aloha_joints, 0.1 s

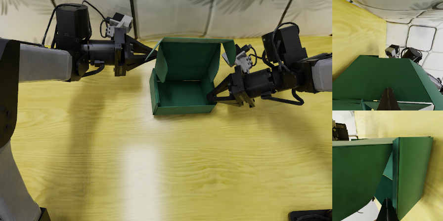R joints 18 103 50 -8 -54 33, 300 -67 66, 3 86 -51, 0 -51 -86, 0. L joints -11 116 61 23 72 -60, 391 72 121, 6 -98 -18, 5 -18 98, 0. Camera 5 65 635, 42 -3 -91, -5 -100 1
[-0.193, 2.024, 1.063, 0.397, 1.258, -1.055, 0.00, 0.310, 1.805, 0.878, -0.133, -0.938, 0.569, 0.00]

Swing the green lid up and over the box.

[-0.197, 2.008, 1.043, 0.417, 1.252, -1.062, 0.00, 0.301, 1.810, 0.867, -0.110, -0.947, 0.559, 0.00]
